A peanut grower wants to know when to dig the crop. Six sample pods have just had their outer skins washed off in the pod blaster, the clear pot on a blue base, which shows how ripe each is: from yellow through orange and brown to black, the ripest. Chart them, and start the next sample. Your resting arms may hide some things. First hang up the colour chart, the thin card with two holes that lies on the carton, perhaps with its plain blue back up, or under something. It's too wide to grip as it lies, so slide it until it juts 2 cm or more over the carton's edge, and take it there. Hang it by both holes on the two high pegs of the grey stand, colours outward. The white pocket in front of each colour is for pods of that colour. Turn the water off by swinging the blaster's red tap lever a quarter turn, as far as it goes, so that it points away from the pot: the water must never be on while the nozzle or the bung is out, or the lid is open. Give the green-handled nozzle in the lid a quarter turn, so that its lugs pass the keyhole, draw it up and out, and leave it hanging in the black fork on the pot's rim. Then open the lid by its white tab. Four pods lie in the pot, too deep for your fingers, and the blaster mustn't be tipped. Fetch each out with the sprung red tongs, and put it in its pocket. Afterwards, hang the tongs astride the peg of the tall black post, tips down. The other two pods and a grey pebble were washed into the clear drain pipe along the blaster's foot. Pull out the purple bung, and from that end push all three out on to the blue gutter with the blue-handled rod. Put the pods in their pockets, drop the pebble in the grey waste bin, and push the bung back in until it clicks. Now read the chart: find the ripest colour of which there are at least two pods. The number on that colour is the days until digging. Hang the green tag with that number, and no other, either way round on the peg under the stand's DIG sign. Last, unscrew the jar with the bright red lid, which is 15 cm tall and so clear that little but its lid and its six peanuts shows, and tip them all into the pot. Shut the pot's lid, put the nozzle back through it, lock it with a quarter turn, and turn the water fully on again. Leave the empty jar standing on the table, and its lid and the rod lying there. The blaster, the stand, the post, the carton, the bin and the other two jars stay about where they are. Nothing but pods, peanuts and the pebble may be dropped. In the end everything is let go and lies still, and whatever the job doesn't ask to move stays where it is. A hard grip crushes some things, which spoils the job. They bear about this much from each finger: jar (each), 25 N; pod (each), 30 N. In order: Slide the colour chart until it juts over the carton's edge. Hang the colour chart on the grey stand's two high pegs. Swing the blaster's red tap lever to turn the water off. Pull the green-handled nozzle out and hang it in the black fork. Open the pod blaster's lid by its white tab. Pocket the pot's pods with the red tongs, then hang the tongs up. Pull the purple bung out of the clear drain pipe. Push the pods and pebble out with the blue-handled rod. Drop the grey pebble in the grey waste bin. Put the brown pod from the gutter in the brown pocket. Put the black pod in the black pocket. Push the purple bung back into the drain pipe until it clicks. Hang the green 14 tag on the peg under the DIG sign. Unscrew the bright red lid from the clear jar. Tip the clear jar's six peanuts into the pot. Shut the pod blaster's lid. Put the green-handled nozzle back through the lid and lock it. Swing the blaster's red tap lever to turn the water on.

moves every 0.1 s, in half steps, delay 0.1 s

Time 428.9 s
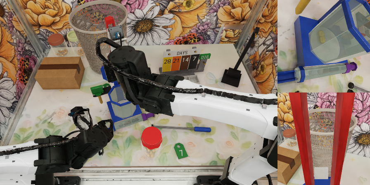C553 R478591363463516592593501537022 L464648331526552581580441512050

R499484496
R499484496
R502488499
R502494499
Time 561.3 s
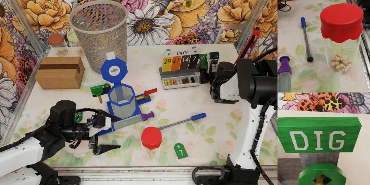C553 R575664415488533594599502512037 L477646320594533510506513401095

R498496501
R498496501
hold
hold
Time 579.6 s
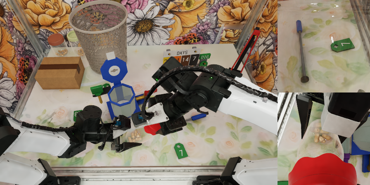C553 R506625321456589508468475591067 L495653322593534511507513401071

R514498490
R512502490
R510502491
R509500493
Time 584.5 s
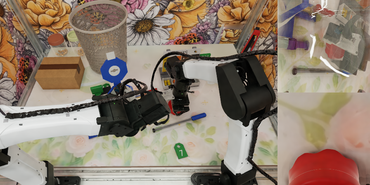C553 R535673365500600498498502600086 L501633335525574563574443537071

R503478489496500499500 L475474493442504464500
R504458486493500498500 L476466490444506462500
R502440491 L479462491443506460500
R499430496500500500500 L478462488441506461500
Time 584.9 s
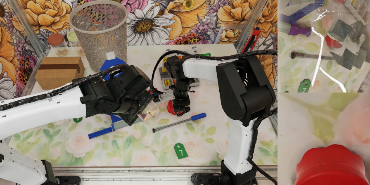C553 R536671363501600495498505600086 L498630338540581542562442553071

R496434501505500503500 L480458487441508461500
R495436505509498504500 L482454486442508458500
R495448505510498506500 L480452487442508458500
R497462505507498504500 L478456488441508459500
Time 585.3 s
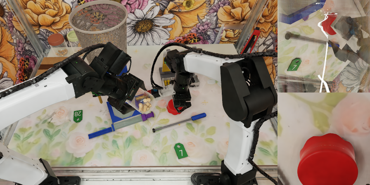C553 R536665364502600495498505600086 L494624342556580522551446567071

R498472501505498505500 L474456491441508459500
R496476501505498503500 L476462494439508459500
R495476504505498505500 L476468494437508460500
R495476504505498505500 L476466496439508459500
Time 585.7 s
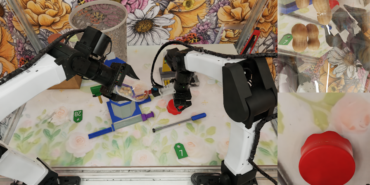C553 R536664364502600495498505600086 L490617346572569505539454580071

R495478505507500504500 L476466496444508462500
R497484503505500503500 L477464498448506463500
R496492501 L479470500456504469500
L481476499462502475500
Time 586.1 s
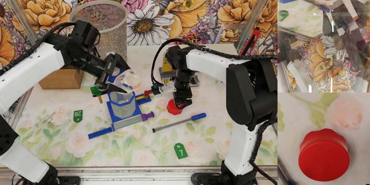C553 R536660365500600498498502600086 L486614351583555492532466588071

L486486496473502485500
L491492490481502491500
L494494485484502496500
L496496485486502496500
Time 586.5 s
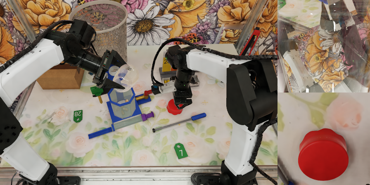C553 R536660365500600498498502600086 L485612353586550488529470591071

L494496485486502496500
L494498485486502496500
L494498485487502497500
L495500489487500497500
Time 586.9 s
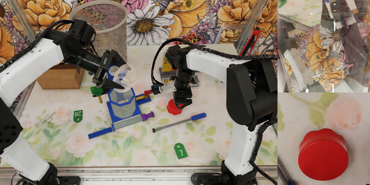C553 R536660365500600498498502600086 L485612352586549487530471591071

L498500492491500498500
L499500496
hold
hold
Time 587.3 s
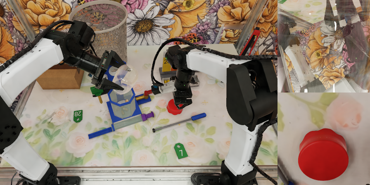C553 R536660365500600498498502600086 L484612351587547485530474592071

hold
hold
L504510493516494518500
L511518487531488535500
L507510459555496547500
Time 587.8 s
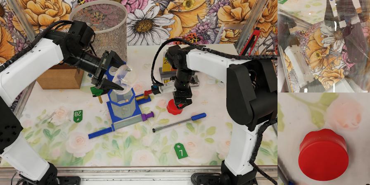C553 R535660365500600498498502600086 L485613351586550486530475592071

L504494432575506552500
L450480439595522544500
L398480456606534539500
L358484484611538533500
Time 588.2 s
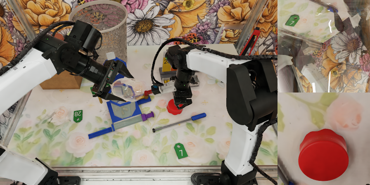C553 R535660365500600498498502600086 L487611340575566496542457580071

L349484495613540533500
R498502494497498503500 L359482502617544531500
R495502491495498504500 L374478504619548531500
R471478494491498519500 L390474514621548532500
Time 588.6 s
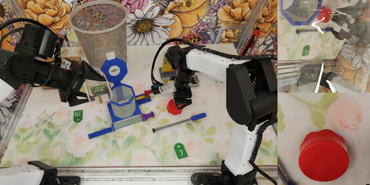C553 R535660364499600498498502600086 L462605337569568526558427537071

R449456496488498532500 L402468521623550532500
R420420512489498551500 L410468536628548534500
R404398521488496562500 L417464551635546535500
R395390532489496570495 L423482572634540539500
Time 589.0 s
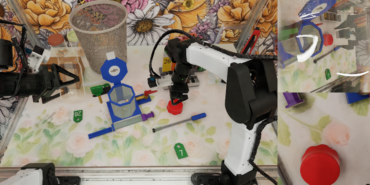C553 R527652367483599496497504600086 L443602341566556550569429489071

R392392537489496572495 L427496589635534543500
R397406533488496568494 L452526603622528542500
R402416534489496565494 L471544612613524539500
R407424532491496563494 L492554612603520535500
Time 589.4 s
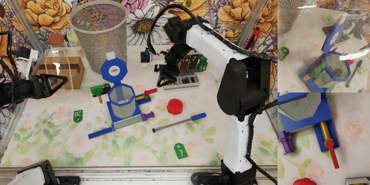C553 R511636377452588496495502600079 L432610352566537566574452453071

R410426534491498563494 L500554610599518532500
R400418545495498570494 L509562606596518531500
R390406558497498578494 L512574603596518531500
R380404567501496585494 L513592596587516527500
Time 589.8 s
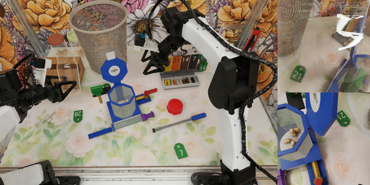C553 R497625383428569493493503600070 L431627366569524568572472437071

R376406575504494588494 L515604591580516525500
R382430560502494574494 L516604581569514522500
R383450543503492562494 L516600570561512518500
R394482513501494539494 L512576551550508515500
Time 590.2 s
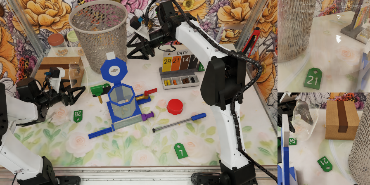C553 R482616395408539495494500600061 L432649377573518566568484429071

R405510496500496521494 L506534538546506514500
R421520485500496508494 L499488527546502514500
R434522481501496504494 L496498516530500510500
R460518491502498501494 L496504501521500509500
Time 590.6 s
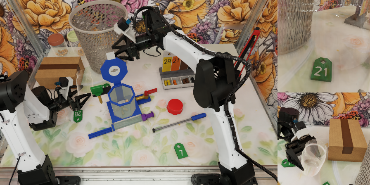C553 R468617393405529490491502600052 L433662381575513565566493425071

R477516500502502501494 L493506498514500506500
R487516504502502499494 L490512494510498506500
R489516505502502499494 L486518494505496505500
R489514505502502499494 L484518496501494504500
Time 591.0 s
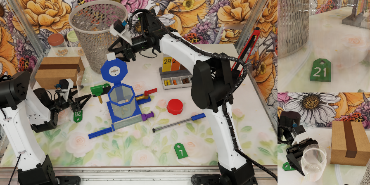C553 R466618392405529489490502599044 L433662380577510563564499423071

R489512505502502499494 L487520499499492502500
R490508503504502501494 L490518501497490503500
R494506502502502501494 L490518501497490503500
R496504501502502499494 L490518503494490502500
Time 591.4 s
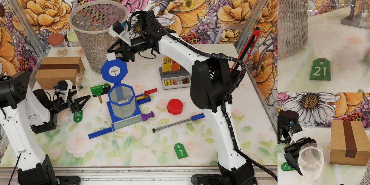C553 R464619392405529490490502599035 L433662380578509563563500422071

R501494502502502501494 L490518503494490502500
R501490502502500501494 L492518500494490502500
R502490499502500501494 L492518500494490502500
R501492498500500500494 L492518502494492502500
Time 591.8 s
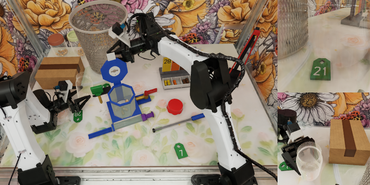C553 R464620393405529491491502600026 L433662379577508563563501422071

R501492498500500500494 L492516502492492502500
R501492498500500500494 L493514504492494500500
R501492498500500500494 L493514504492494500500
R501494498500500500494 L493514504492494500500
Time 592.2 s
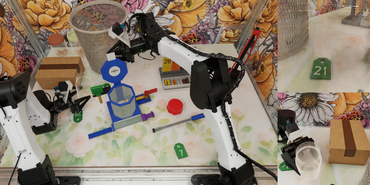C553 R464620393405529491491502600017 L433663379577508563564503423071

R501494498500500500494 L493514504492494500500
R501494498500500500495 L493514504492494500500
R501494498500500500495 L493514504492494500500
R502494499500500500495 L493514504492494500500
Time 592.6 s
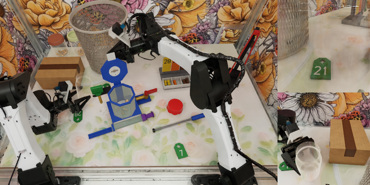C553 R464620393405529491491502600007 L433663379577508563563503423071

R502492499 L493514504492494500500
R502492499 L493514504492494500500
R500492500 L493514504492494500500
R500490500 L493514504492494500500
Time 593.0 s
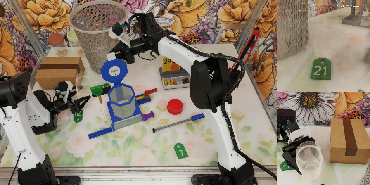C553 R464621392405529490491503600000 L433663379577508563563503423071

R500490500 L493514504492494500500
R507480481504498501500 L492514500492494500514
R514470461 L489512499492494500500
R522466440 L491502496
